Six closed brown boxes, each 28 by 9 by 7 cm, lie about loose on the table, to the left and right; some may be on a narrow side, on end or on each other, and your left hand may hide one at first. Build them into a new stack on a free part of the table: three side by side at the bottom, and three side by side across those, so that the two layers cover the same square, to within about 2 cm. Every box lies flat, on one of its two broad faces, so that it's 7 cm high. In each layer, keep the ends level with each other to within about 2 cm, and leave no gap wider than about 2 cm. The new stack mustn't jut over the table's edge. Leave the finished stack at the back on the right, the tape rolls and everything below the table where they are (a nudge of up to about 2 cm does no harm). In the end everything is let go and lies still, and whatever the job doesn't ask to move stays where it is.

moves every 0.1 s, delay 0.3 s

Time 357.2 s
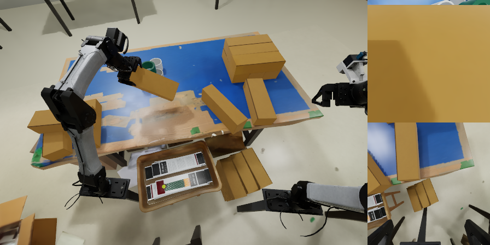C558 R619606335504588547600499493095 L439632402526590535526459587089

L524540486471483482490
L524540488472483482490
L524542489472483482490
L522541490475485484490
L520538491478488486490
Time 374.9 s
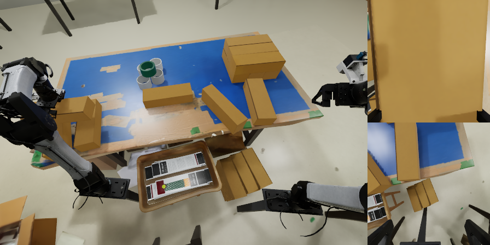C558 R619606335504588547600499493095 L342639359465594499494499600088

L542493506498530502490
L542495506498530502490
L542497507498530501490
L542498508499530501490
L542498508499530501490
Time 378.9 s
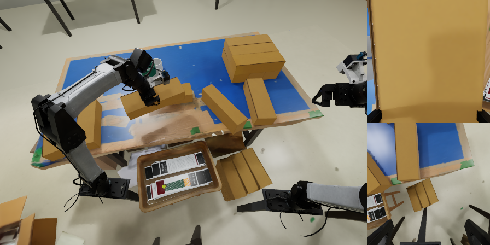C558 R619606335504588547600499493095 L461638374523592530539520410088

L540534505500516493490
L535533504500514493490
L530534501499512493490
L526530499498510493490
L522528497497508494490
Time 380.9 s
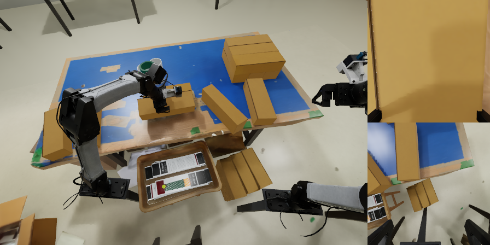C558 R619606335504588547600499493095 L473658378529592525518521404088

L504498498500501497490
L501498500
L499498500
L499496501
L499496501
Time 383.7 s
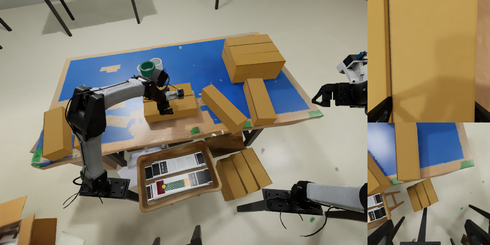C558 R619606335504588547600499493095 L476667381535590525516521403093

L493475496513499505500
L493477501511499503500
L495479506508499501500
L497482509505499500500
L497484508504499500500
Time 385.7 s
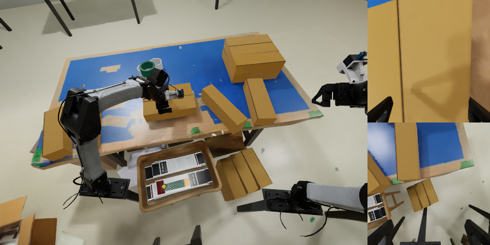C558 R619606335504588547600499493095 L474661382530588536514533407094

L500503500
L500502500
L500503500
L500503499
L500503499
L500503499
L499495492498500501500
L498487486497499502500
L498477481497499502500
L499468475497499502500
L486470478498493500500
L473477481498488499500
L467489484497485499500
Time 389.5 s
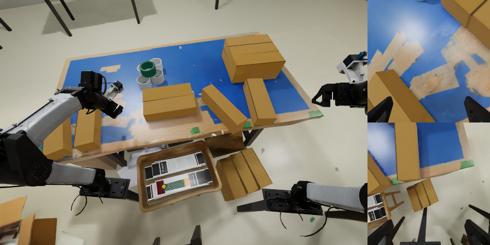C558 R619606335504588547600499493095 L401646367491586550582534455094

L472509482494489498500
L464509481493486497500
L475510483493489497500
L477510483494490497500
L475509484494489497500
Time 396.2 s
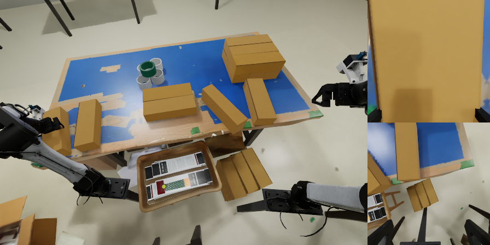C558 R619606335504588547600499493095 L320669348487594533591498542088

L498461494
L500455500501501502490
L500458505503502503490
L501465507504502504490
L503474505504502503490
L505477504504502503490
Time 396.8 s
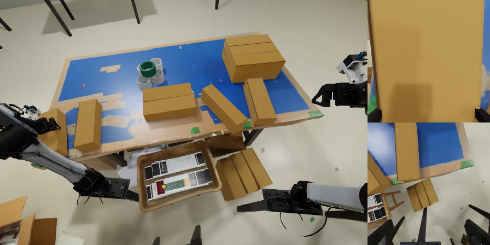C558 R619606335504588547600499493095 L318663345488595528590499544088

L503477505504502504490
L501476506505502504490
L501478506505502504490
L500483506504501503490
L500490506503501502490
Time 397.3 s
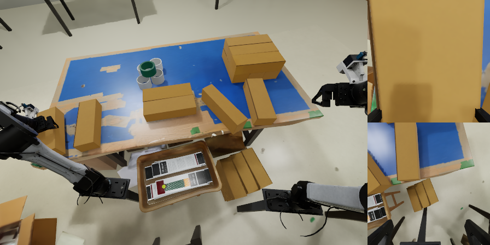C558 R619606335504588547600499493095 L319661344487595528590499543088

L500497504
L501501503
L501501503
L501501503
L500501502
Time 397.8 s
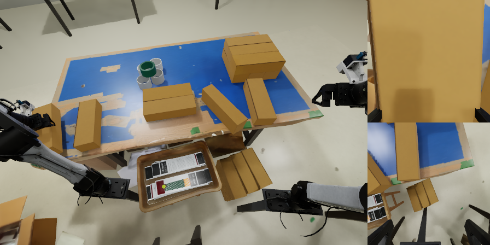C558 R619606335504588547600499493095 L319657345485594531590500543088

hold
hold
hold
hold
hold
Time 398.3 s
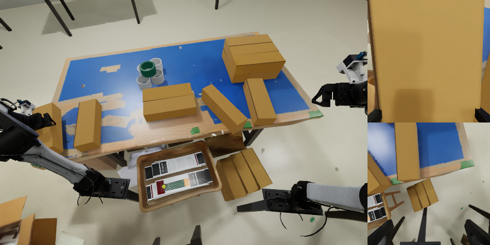C558 R619606335504588547600499493095 L319657345485594532591500542088

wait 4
L506493498499502498490
L512484497499503498490
L528471497499509498490
L543461498499514499490
L553459499500518500490
L554463500501518501490
L552474497500517500490
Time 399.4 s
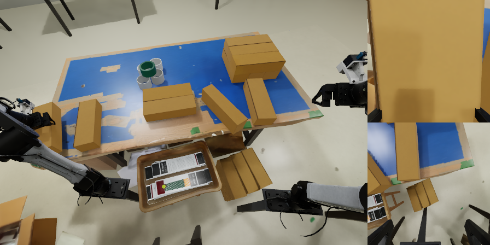C558 R619606335504588547600499493095 L323652345487594531592500538088

L539492493498512497490
L540499491496512496490
L543500493496513496490
L549495493497515498490
L541493494498512498490
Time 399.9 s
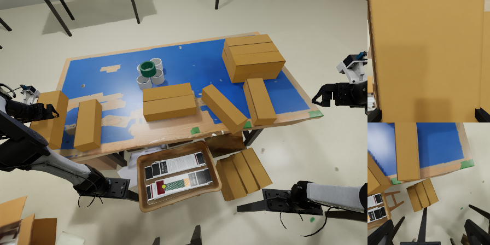C558 R619606335504588547600499493095 L340639348490592537598503518088

L540493494498512499490
L541496494497513498490
L547498493497514498490
L539500492496511498490
L539499491497511499490
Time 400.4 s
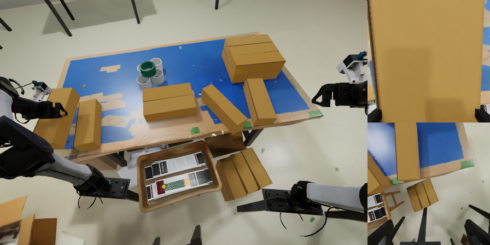C558 R619606335504588547600499493095 L354633349495592539600505502088

L540499492497512499490
L546499492497514499490
L536501493496511499490
L535502492496511499490
L537504493496511500490
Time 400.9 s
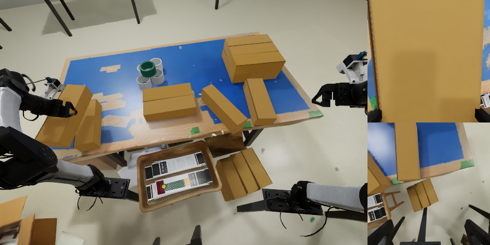C558 R619606335504588547600499493095 L369630349500591541599506487088

L543503493496513500490
L534503492496510500490
L531503492496509501490
L532504493496509501490
L540504494496511502490
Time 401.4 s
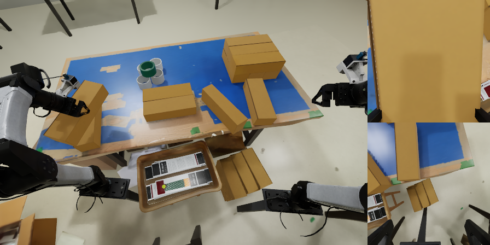C558 R619606335504588547600499493095 L385627350507591542594508468088

L530505493496508501490
L528506493496507502490
L529506494496508502490
L538506495497511503490
L529505495497508502490
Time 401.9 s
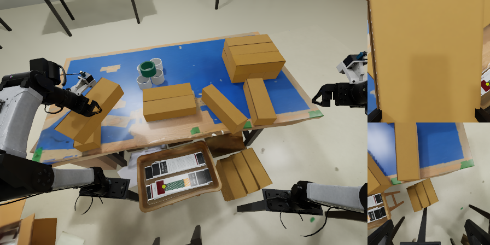C558 R619606335504588547600499493095 L398625351512590541589509454088

L527505496498508503490
L528505498499508504490
L536504499499511504490
L528503500499508503490
L526504504500507503490
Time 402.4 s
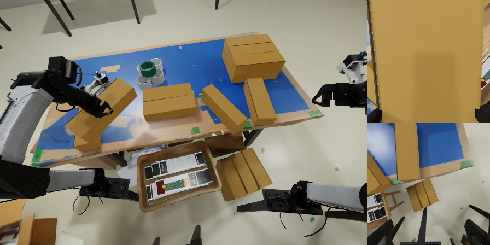C558 R619606335504588547600499493095 L413625350517591538579510440088

L528504507501508504490
L537504509502511504490
L530503509502509503490
L529504510502508503490
L531505510503509503490
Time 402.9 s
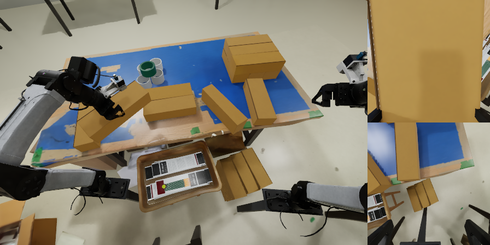C558 R619606335504588547600499493095 L431626349523592533565511425088

L538506510503511503490
L532505510503510503490
L531506511503509503490
L533508511504510503490
L538511511504512503490
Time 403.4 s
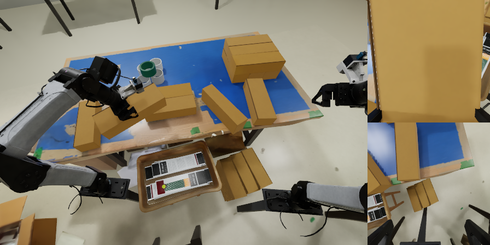C558 R619606335504588547600499493095 L444627349527592530553512416088

L533510510504510503490
L532512511504510502490
L533514512505510502490
L539517512505512502490
L533515511505510502490
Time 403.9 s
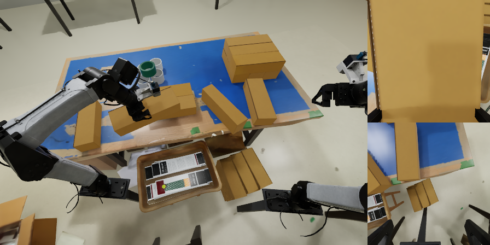C558 R619606335504588547600499493095 L458632350530592526539513409088

L530518511505509502490
L529521511505509501490
L533528512505510501490
L527526510504508501490
L521532508503506502490
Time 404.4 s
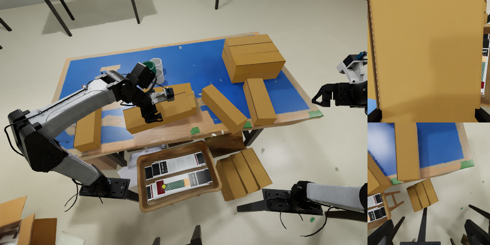C558 R619606335504588547600499493095 L469637351533591524527515405088

L514533506503505502490
L511537504502504502490
L510538503501504503490
L507530503501503503490
L504525503501502503490
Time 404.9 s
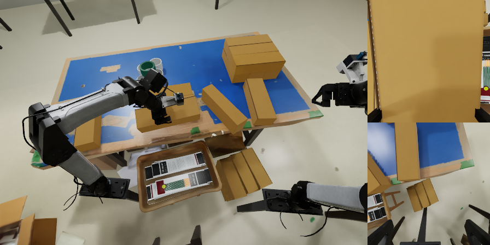C558 R619606335504588547600499493095 L478646353535590524519518403088

L501521501
L498522500500500503490
L497523499499500504490
L497523498499500504490
L497523498499500504490
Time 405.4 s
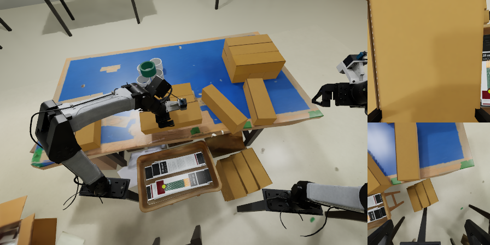C558 R619606335504588547600499493095 L479653353535591523517518403088

L496524498498500505490
L496521498498500505490
L497519499499500504490
L497515499499500503490
L497514499500500503490
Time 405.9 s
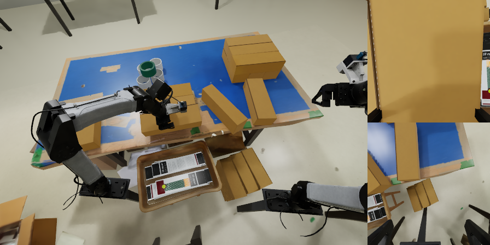C558 R619606335504588547600499493095 L479656353534591522516517403088

L496514499499500503490
L496514499499500504490
L496512499499500504490
L497509500
L498504500
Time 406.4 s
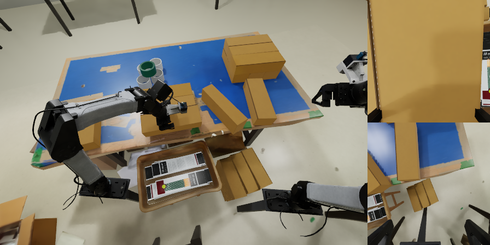C558 R619606335504588547600499493095 L479658352533592521516516403088

hold
hold
hold
L501505509501501499490
L503511517502501498490
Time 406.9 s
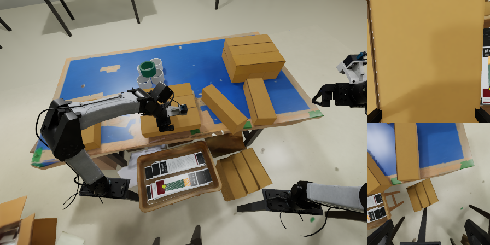C558 R619606335504588547600499493095 L478660352531593521516517403088

L503519518
L502523516
L501520510
L500517505500500499490
L500512502
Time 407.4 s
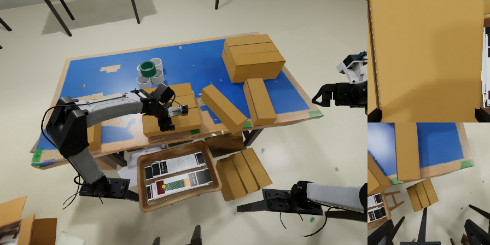C558 R619606335504588547600499493095 L479666356531593522514518403088

L499514501
L499514501499500499514
L499513501499500499508
L499513501499500500506
L497512496497500502500
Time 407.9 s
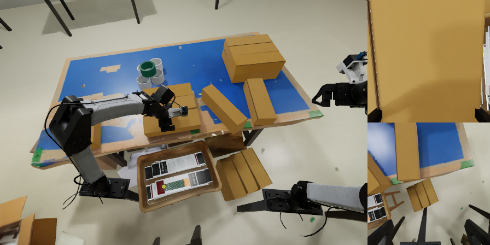C558 R619606335504588547600499493095 L479667357532592523515519403091

L495512494496500502500
L495512494496500502500
L493499495502499503500
L493486495508497504500
L492481495511497504500
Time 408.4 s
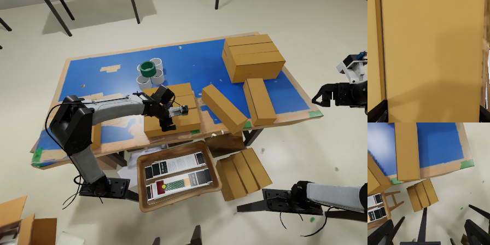C558 R619606335504588547600499493095 L480668359534591525515521403094

L493478494512498504500
L493479500509498503500
L494484505505498501500
L495488507
L496489506
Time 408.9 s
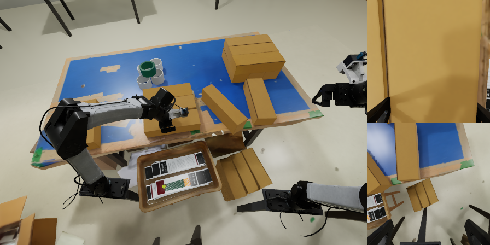C558 R619606335504588547600499493095 L479665357530589534515531406094

L497489505
L497489505
L498489504
L498489504
L499490504
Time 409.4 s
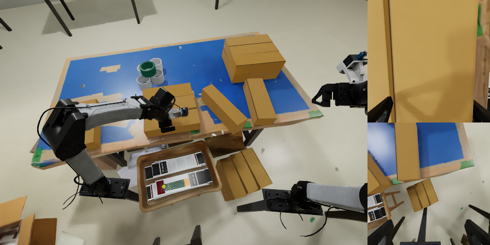C558 R619606335504588547600499493095 L479665358530589534514531406094

L499491504
L500492503
L500493503
L501495503
L501497503
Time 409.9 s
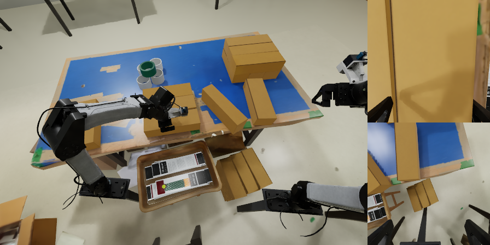C558 R619606335504588547600499493095 L478664358529589534514531406094

L501498503
L501498503
L501498503
L501498502
L501499502
L501499501
L501499501
L501499501
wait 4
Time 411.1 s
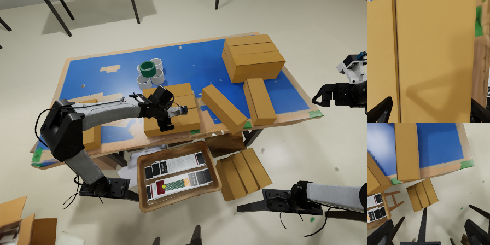C558 R619606335504588547600499493095 L478662358530589535515532407094

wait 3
R493501507501499500500 L499494493498500501500
R487503513502498500500 L497486487497500502500
R477508521503496500500 L497479482497500502500
R471513525503494500500 L498475479497500503500
R473514525502495500500 L498481478496500503500
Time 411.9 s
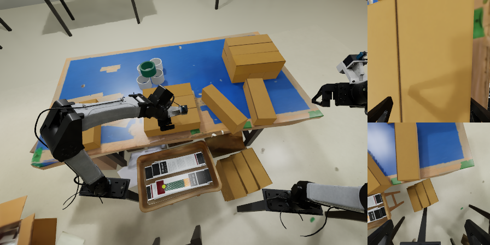C558 R618605336503588547600499494095 L478661359530588536516533407094

R473515526503495500500 L488489479493496503500
R472516528503495500500 L478495481491491501500
R468519528502494500500 L471495483491487500500
R478513522502497500500 L476500485491490500500
R478513522502497500500 L470504484490489501500
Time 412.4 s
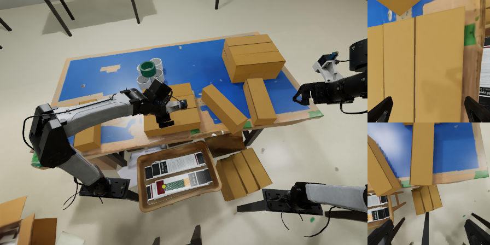C558 R604611343497587549600500506095 L478648356531586540520536409094

R476515522503496500500 L466509483489488502500
R468519525502493500500 L460508482488486502500
R476516520501495500500 L469509483489489503500
R477515522502495500500 L470507483489489502500
R474516522502495499500 L469508482488489502500
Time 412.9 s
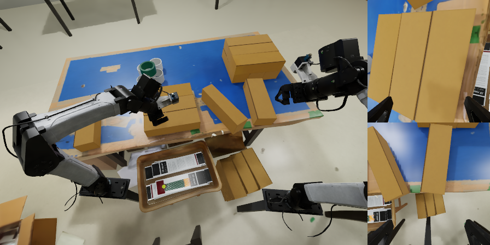C558 R593617350492587549599501516095 L469641356530584545537533413094

R467520524502493499500 L463505483488486501500
R475517519501495500500 L471508483489490501500
R477518520501495500500 L472508482489490501500
R475517521502495500500 L470510482488489501500
R466520524502492500500 L464508482487487501500
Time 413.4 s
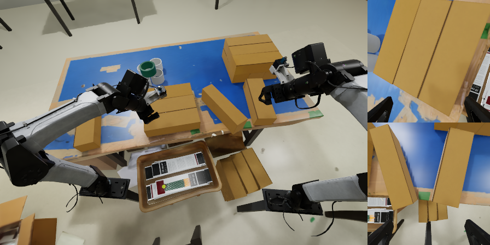C558 R581624357487587548597500526095 L457634356527583549553529420094

R474517518501494500500 L473510482488490501500
R475516519502494500500 L475509482488491500500
R473515520503494500500 L474507482487490499500
R465519523503492500500 L468503484487487498500
R461523525502490500500 L467498483488486497500
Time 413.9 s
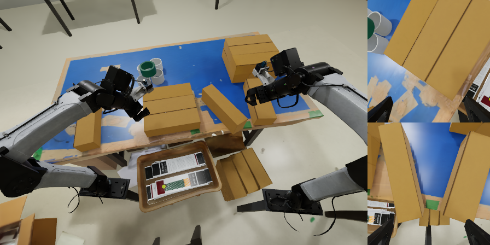C558 R572630363483587547594500533095 L447630355522584550565525429094

R462522527503490500500 L470495484489487496500
R462516529504490501500 L472494484489487495500
R461514529505490501500 L470494484489486495500
R460516527505490502500 L469493484488486494500
R465515523504491502500 L474496484488488495500
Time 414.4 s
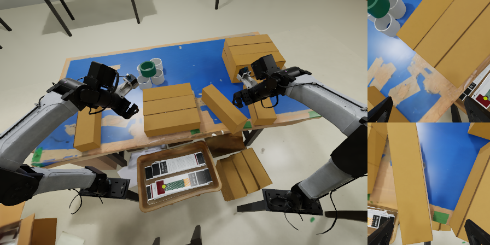C558 R559642370480588543590500543095 L433624354516584552580520443094

R473516517502493501500 L473495484488487494500
R479514514502494501500 L472495483488486493500
R484510511502496501500 L476497484488488493500
R487505508502496501500 L476495484489488493500
R490501506502497501500 L477495485488488492500
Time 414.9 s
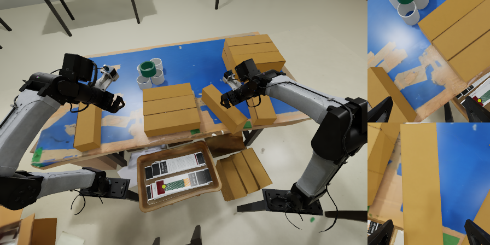C558 R550650376477588542587499550095 L418616354509585553592513463094

R491499505502498501500 L479497486489489492500
R492498505502498502500 L482500488489490492500
R492499505502498501500 L488505488488492493500
R492499504 L490506490488493493500
R493499504 L493506491489495493500
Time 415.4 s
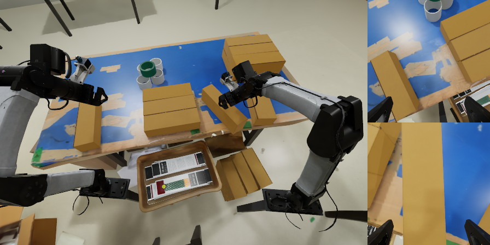C558 R549651376476588542586499551095 L406609352505584554597508479094

R496500502 L497509492489497493500
L500510493490498494500
L502511494490499494500
L501510495491499495500
L500509495491498495500
